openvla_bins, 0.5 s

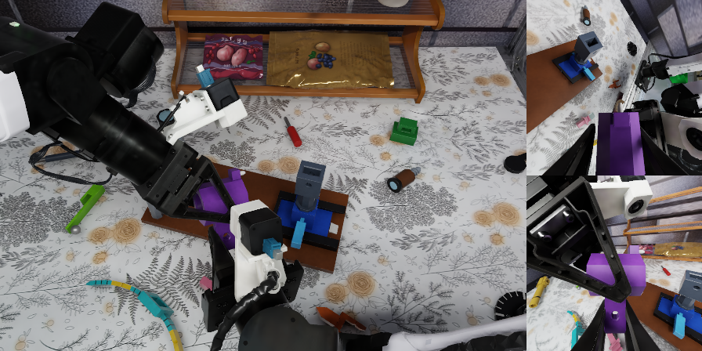R -44 70 481, -42 -66 62, 90 -21 38, 22. L -50 33 470, 70 54 46, 43 19 -88, 53. Camera 590, 1 -59 -81

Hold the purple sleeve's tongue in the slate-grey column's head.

128 128 128 128 128 128 0 128 129 128 127 129 128 0
